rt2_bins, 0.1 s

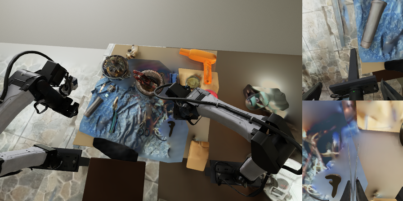R 237 -148 53, 10 -1 -100, 2 -100 1, 7. L 204 346 138, 0 1 -100, -34 -94 -1, 91. Camera -4 -24 858, 35 3 -94, 8 -100 0

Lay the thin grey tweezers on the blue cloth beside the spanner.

0 123 138 128 128 128 128 255 128 128 128 128 128 128 0
